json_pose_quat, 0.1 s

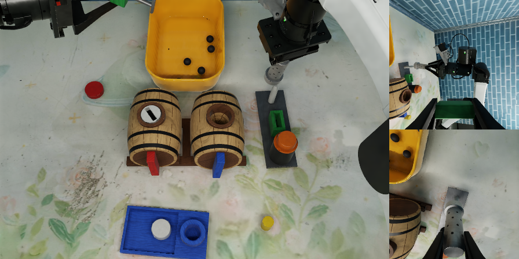R 456 -147 153, 14 5 -99, 32 -95 -1, 25. L 432 115 337, 35 -92 -18, -7 -22 97, 44. Camera 11 4 730, 46 0 -89, 0 -100 0
{"right": {"position": [0.456, -0.147, 0.153], "rotation": [0.015, -0.984, -0.164, -0.074], "gripper": 0.025}, "left": {"position": [0.432, 0.115, 0.337], "rotation": [0.618, 0.764, 0.085, 0.162], "gripper": 0.044}}

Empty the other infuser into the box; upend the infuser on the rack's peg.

{"right": {"position": [0.441, -0.156, 0.150], "rotation": [0.007, -0.986, -0.161, -0.036], "gripper": 0.000}, "left": {"gripper": 0.000}}
